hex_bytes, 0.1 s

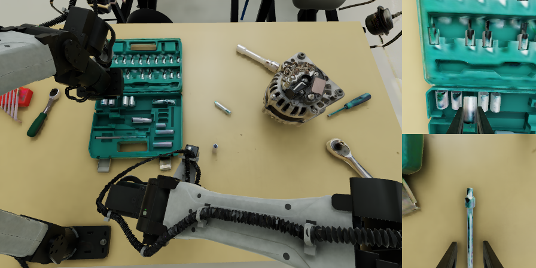R -35 540 42, 7 97 23, 97 -2 -24, 30. L -234 497 298, -2 97 25, 100 0 7, 16. Camera 554, 1 94 34, 100 -1 0

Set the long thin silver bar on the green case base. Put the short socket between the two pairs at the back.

81980378E800800800ADF7F980081F800800800E21
